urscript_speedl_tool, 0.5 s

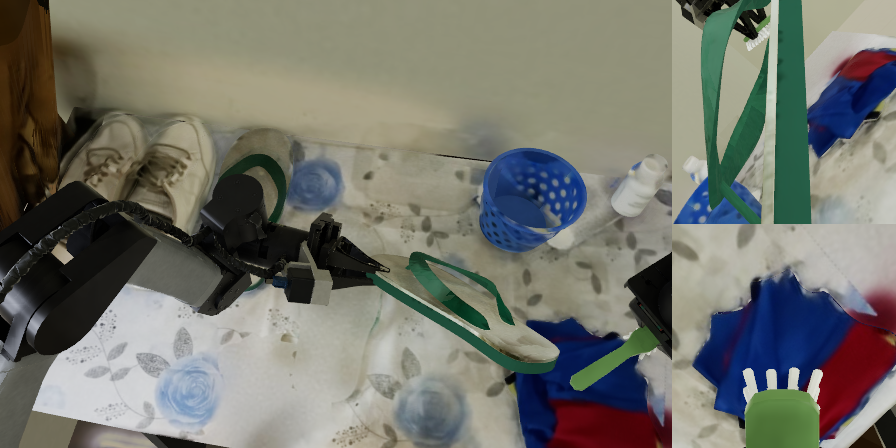R 336 631 252, 10 99 12, 49 6 -87, 25. L 51 688 346, 96 0 -29, -20 73 -65, 10. Camera 799, 0 85 52, 100 0 0

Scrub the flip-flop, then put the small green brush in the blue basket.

speedl(in_tool([0.088, -0.105, 0.019, -0.01, 0.01, 0.01]), a=5) # right
rq_move(255) # right
speedl(in_tool([-0.001, -0.001, -0.001, 0.00, 0.00, -1.98]), a=5) # left
rq_move(255) # left
